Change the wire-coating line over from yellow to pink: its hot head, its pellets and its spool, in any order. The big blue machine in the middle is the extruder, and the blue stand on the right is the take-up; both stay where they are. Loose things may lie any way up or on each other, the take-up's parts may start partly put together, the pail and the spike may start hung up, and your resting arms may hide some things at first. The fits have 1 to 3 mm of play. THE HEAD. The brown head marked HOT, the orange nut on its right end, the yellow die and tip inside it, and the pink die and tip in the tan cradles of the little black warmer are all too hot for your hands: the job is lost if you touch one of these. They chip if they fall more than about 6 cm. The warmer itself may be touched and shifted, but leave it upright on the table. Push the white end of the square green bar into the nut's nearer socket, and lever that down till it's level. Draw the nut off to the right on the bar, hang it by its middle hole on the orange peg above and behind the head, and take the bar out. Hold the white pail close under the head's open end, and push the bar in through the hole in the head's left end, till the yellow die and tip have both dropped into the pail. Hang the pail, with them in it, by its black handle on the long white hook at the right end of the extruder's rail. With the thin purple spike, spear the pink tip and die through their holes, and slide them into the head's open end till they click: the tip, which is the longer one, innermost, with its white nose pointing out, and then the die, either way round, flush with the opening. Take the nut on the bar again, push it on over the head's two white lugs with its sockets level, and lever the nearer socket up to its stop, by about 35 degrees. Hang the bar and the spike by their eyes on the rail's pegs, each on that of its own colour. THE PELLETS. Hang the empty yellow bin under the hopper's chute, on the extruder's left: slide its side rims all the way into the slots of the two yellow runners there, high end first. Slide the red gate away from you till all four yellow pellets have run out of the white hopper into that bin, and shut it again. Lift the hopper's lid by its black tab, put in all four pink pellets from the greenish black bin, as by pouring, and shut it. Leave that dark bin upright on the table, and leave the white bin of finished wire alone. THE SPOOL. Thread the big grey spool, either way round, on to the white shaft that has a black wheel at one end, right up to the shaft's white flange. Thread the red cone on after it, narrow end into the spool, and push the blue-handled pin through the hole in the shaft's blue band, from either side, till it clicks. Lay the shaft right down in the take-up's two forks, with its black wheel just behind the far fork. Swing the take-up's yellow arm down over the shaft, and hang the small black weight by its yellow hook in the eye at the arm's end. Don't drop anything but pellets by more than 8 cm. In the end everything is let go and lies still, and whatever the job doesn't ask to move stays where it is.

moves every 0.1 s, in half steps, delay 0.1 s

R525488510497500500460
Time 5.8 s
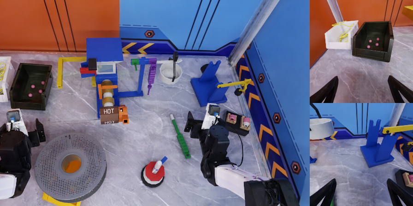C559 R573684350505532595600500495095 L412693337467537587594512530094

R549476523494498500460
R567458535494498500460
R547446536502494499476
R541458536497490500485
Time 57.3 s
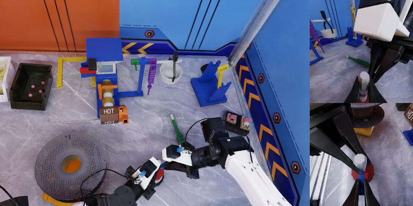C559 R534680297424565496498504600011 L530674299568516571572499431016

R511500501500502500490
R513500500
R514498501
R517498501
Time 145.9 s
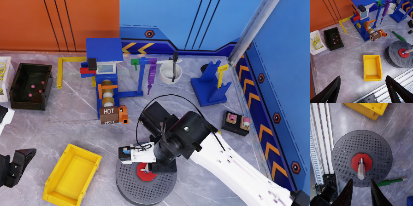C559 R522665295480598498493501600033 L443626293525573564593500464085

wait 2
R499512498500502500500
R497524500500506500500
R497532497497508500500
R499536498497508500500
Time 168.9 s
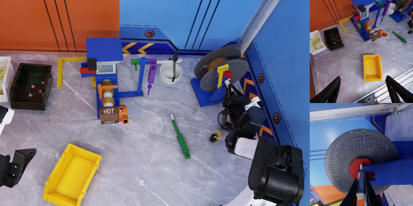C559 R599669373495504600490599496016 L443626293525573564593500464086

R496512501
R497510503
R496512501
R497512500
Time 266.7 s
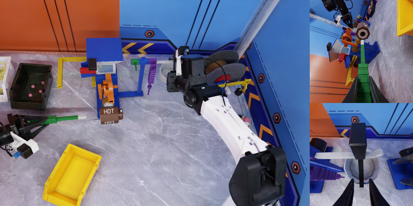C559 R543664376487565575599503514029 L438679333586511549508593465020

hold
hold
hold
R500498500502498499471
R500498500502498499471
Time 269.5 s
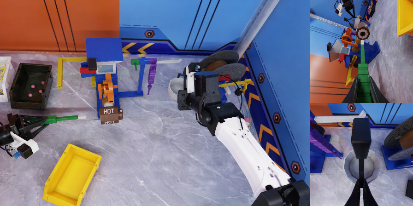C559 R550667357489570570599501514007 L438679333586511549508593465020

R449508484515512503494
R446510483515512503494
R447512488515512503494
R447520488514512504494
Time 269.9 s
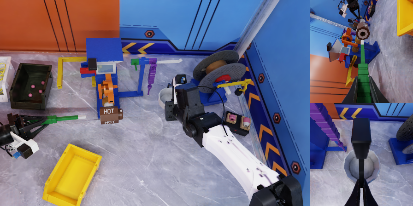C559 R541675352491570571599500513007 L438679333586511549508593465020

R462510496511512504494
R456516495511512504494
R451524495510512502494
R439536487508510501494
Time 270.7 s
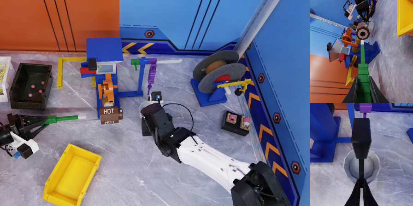C559 R524687345492569572599499512007 L438679333586511549508593465020

R473508502510510502494
R484510503508508501494
R493512504508508501494
R497514505507508499494
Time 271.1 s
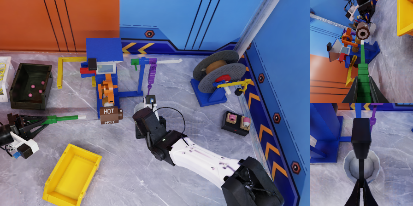C559 R521690344492567573599500511007 L438679333586511549508593465020

R497514505506506500494
R495512507506506500494
R495512507506504500494
R495510507506504500494
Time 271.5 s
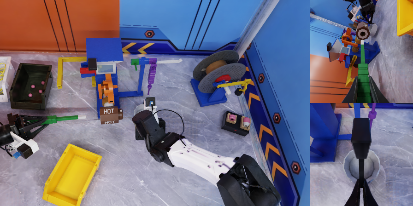C559 R521693344493567574599500510007 L438679333586511549508593465020

R495504507506504500494
R497500505506504500494
R495496507506504500494
R497496505504504499494
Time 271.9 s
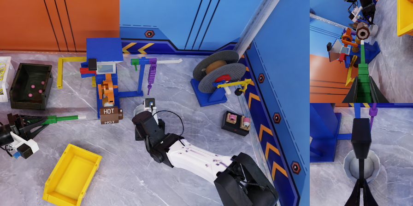C559 R521694344492567574599500510007 L438679333586511549508593465020

R498498504504504499494
R498498504504504499494
R497496503
R497496503
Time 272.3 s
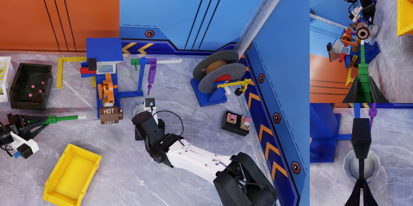C559 R521694345493566575600500509007 L438679333586511549508593465020

R497496503
R498496504
R498496501
R497496503
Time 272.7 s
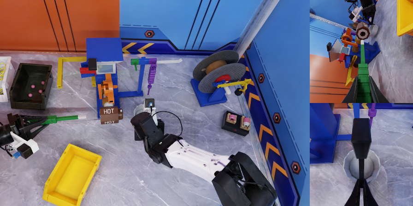C559 R521694345494566575600499508007 L438679333586511549508593465020

R497496503
R497496503
R497496503
R497496503
R497496503
R498496501
R498496501
R497496503
R498496501
R498496501
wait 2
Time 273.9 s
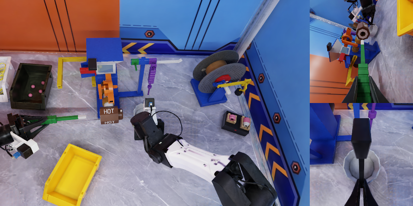C559 R521693345494565575600499508007 L438679333586511549508593465020

R500506500
R500512500
R499514498
R500522497
R502526496
R503526495
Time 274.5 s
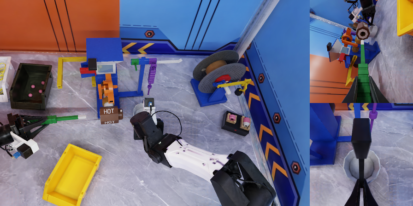C559 R520694346494564576600500508007 L438679333586511549508593465020

R505530493
R508534491
R509536489
R511540488496500495494
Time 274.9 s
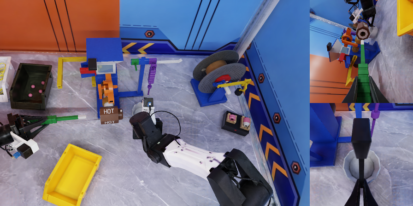C559 R519695347493564577600501508007 L438679333586511549508593465020

R511540488496500495494
R511538488496500495494
R512532487496500495494
R513532484493500495494
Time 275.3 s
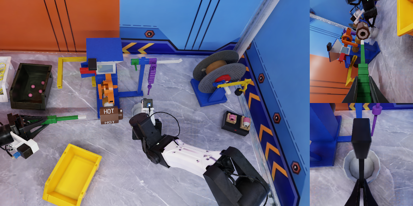C559 R519697347493563578600502508007 L438679333586511549508593465020

R514532483492500494494
R514532483492500494494
R516532481492500494494
R516532481492500494494
R514532483492500494494
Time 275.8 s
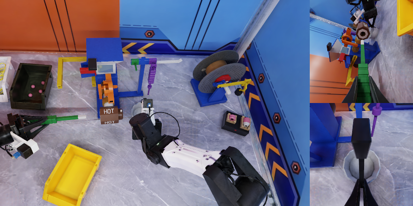C559 R519697347492562578600502508007 L438679333586511549508593465020

R500500500500500500494
hold
hold
hold
R500502500500500500524
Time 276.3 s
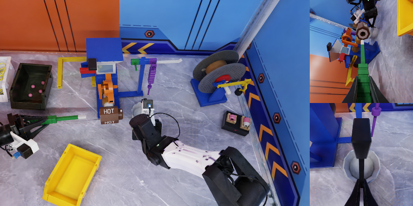C559 R519697347493561579600502508007 L438679333586511549508593465020

R500502500500500500524
R500502500500500500518
hold
hold
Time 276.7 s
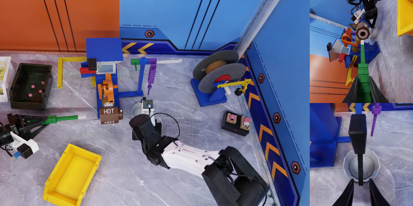C559 R519697347493562578600502508029 L438679333586511549508593465020

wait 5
R503472485
R505448469
R507440465
R508416467504502502511
R515412471504502502511
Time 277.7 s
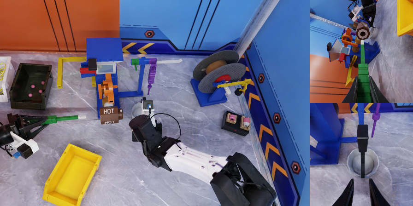C559 R518690343491561578600503509034 L438679333586511549508593465020

R516436478502504499506
R513430502504502499500
R508428522506502498500
R508420530506500498500
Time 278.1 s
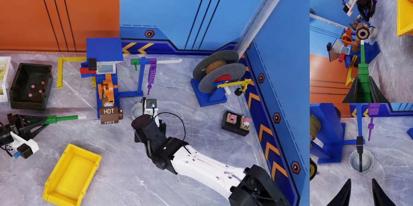C559 R520684341492562578600502509040 L438679333586511549508593465020

R507426526507500499500
R504440526506500498500
R497452524
R494456526
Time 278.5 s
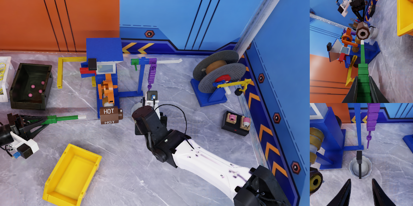C559 R520677345493561579600501508040 L438679333586511549508593465020

R494464526
R494476524502500496500
R494482521
R493478522
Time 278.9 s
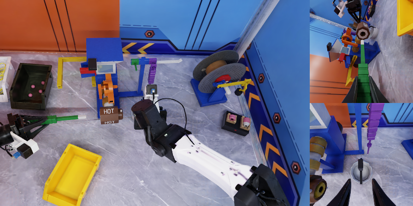C559 R519674348493560580600501508040 L438679333586511549508593465020

R496476522
R499476520
R499480514
R501482510
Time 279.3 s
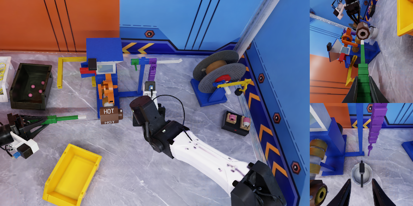C559 R518673350494560580600500508040 L438679333586511549508593465020

R499484508
R498484510
R498482510
R498484507
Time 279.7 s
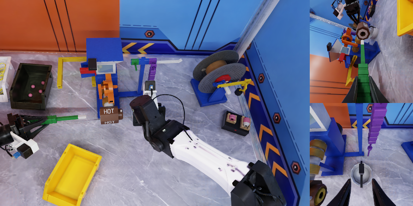C559 R518672351494560580600500508040 L438679333586511549508593465020

R498490504
hold
hold
hold
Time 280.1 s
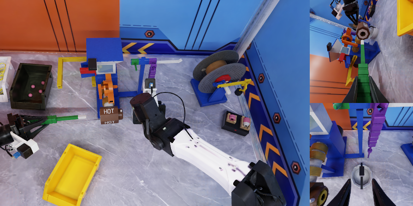C559 R518671351494559580600499508040 L438679333586511549508593465020

hold
R499516511503500503500
R499528520502500506500
R497532521504500507500
R497536518502498506500
R497532515
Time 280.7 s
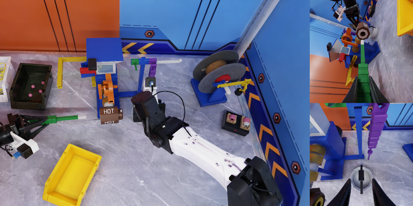C559 R518674354493559581600502508040 L438679333586511549508593465020

R497530515
R498526510
R498524507
R498522507
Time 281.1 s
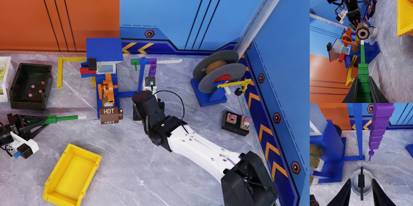C559 R518676357492558581600502508040 L438679333586511549508593465020

R499522511
R500524513
R498520510
R498512507
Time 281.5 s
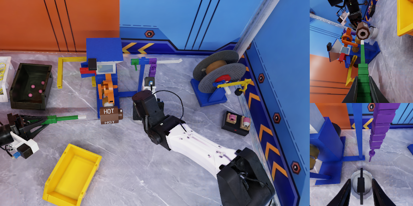C559 R518679358492559580600502508040 L438679333586511549508593465020

R495504504
R497502503
R497502503
R498502501
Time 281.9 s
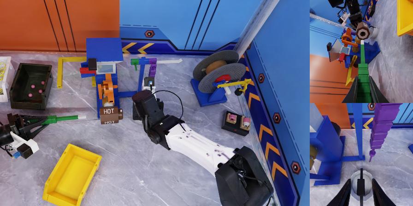C559 R518679359492559580600502509040 L438679333586511549508593465020

R498504501
R500506500
R503510497
R503510495
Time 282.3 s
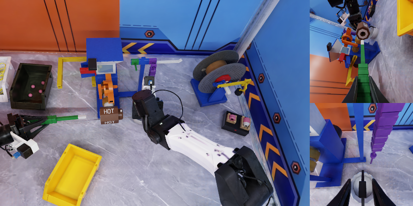C559 R517679359491557581600503509040 L438679333586511549508593465020

R503510495
R503506497
hold
hold
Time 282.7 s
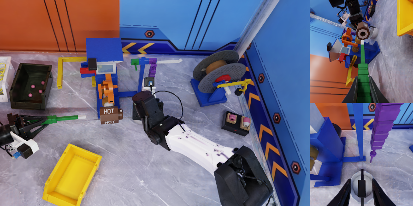C559 R518680359491558581600503509040 L438679333586511549508593465020

hold
R502500499500502500460
R500500500500502500460
R500500500500502500482
R499502498498500501489
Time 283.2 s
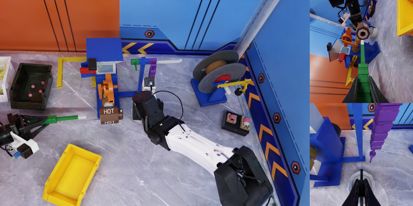C559 R518680359492558581600502509012 L438679333586511549508593465020

R499502498498500501489
R499502498498500501489
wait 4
R499474498501500502490
R499448498
R499422498504500505490
R497396500507500505490
R501396473510496502490
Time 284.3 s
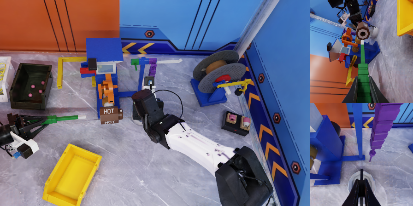C559 R518678358492561579600502508012 L438679333586511549508593465020

R503404452511490498490
R510426438510488494490
R509452447506490492490
R502472456505492488490
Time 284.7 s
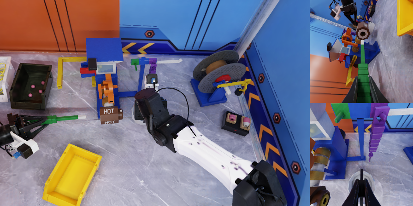C559 R518668352488559580599502513012 L438679333586511549508593465020

R495474464506494489490
R495470470508496491490
R494466481510498494490
R495462494510502496490
